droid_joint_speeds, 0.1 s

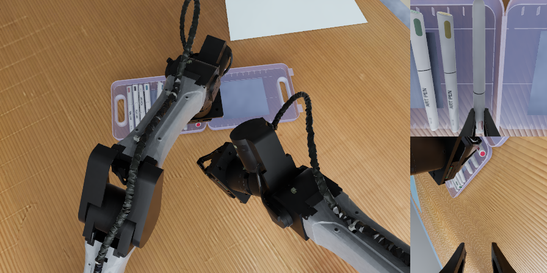R joints 30 80 48 -16 -14 73, 302 -6 118, 44 54 -72, -43 -57 -70, 32. L joints -28 139 119 -59 -6 -30, 462 1 23, 22 1 -98, 3 -100 0, 12. Camera 76 22 798, 39 -4 -92, -10 -99 0

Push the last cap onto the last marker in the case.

[0.00, 0.00, 0.00, 0.00, 0.00, 0.00, 0.66, 0.00, -0.01, -0.03, 0.01, 0.00, 0.00, 1.00]
